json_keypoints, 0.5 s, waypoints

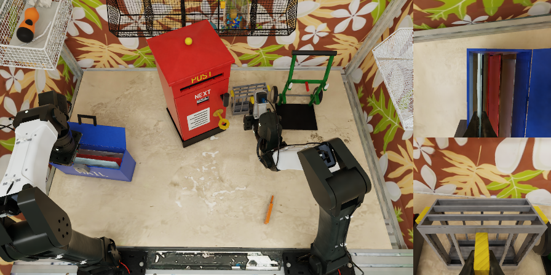R 510 -138 93, 96 16 -23, 16 -99 0, 12. L 290 446 141, 0 32 -95, 99 -12 -4, 4. Camera -5 10 855, 45 2 -89, 1 -100 -2
{"right": {"points": [395.3, -156.9, 120.7, 507.9, -122.5, 92.8, 513.1, -154.0, 92.9]}, "left": {"points": [289.7, 406.7, 254.6, 301.4, 444.1, 140.6, 277.9, 446.9, 141.6]}}

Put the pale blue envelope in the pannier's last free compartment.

{"right": {"points": [395.4, -157.4, 121.0, 508.8, -128.3, 92.9, 512.2, -148.2, 92.9]}, "left": {"points": [291.4, 408.3, 235.3, 301.3, 443.0, 120.4, 281.5, 445.6, 121.2]}}
